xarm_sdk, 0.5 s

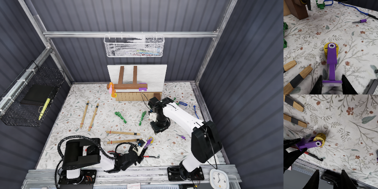R 209 -162 120, -14 5 -99, 43 -90 -10, 34. L 151 -75 31, 63 -65 -43, -72 -69 -1, 29. Camera -131 -53 891, 64 -2 -77, -2 -100 0
right.set_servo_cartesian([208.7, -162.3, 120.4, -174.0, 6.2, 26.5])
right.set_gripper_position(315)
left.set_servo_cartesian([151.0, -75.0, 31.0, -179.2, -64.7, -46.8])
left.set_gripper_position(266)

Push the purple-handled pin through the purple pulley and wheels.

right.set_servo_cartesian([204.6, -185.8, 122.9, -169.6, 5.0, 46.3])
right.set_gripper_position(306)
left.set_servo_cartesian([151.0, -75.0, 31.0, -179.3, -64.7, -46.7])
left.set_gripper_position(252)
